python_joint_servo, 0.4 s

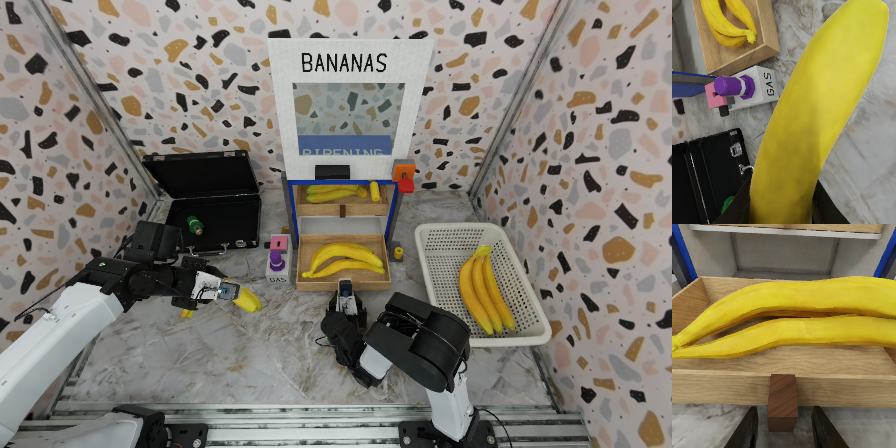R joints 52 114 27 60 48 19, 323 -96 33, 95 1 -30, 2 -100 3, 40. L joints -11 71 60 -50 19 89, 279 193 174, 38 -42 -83, -86 16 -48, 33. Camera -60 -57 795, 64 -2 -77, -1 -100 1
right.servo_j([0.910, 1.993, 0.473, 1.041, 0.836, 0.333])
right.gripper.move(0.040)
left.servo_j([-0.196, 1.244, 1.039, -0.869, 0.329, 1.561])
left.gripper.move(0.033)

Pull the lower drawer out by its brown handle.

right.servo_j([0.967, 1.839, 0.434, 0.911, 0.891, 0.378])
left.gripper.move(0.000)
